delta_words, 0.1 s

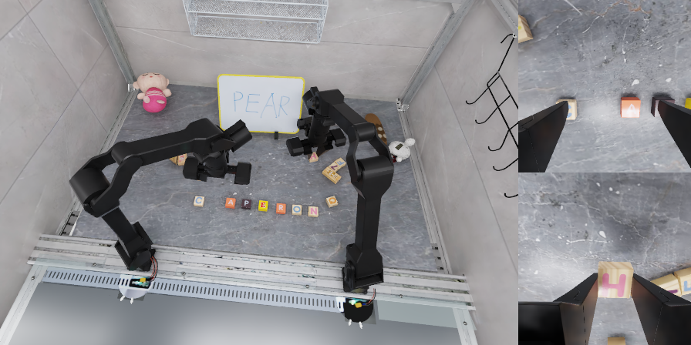R 197 764 554, 1 100 -3, 96 -1 26, 25. L -106 728 430, -2 99 12, 100 3 -9, 84. Camera 819, 2 84 54, 100 -2 0

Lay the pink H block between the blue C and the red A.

R left 61 up 4 near 30 cw 4 close 7 L left 64 up 15 away 20 tipaway 4 open 2
